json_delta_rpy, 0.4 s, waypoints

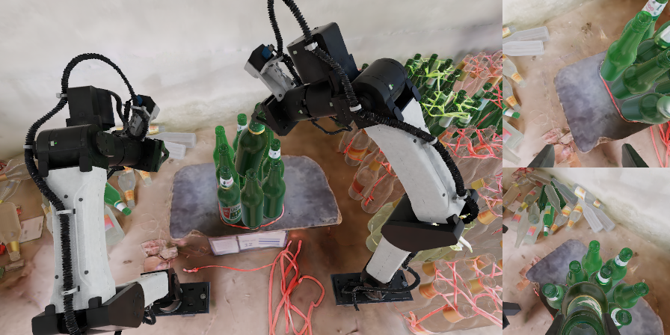R 272 12 435, 50 60 -62, 76 -65 -1, 28. L 260 259 339, 57 -21 -79, -34 -94 1, 50. Camera -132 43 827, 56 -1 -83, -5 -100 -3

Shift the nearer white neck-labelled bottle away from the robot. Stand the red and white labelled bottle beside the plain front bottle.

{"right": {"position": {"x": -1.7, "y": -3.1, "z": -4.0}, "rotation": {"roll": -1.0, "pitch": 0.8, "yaw": -0.3}, "grip": 0.00}}
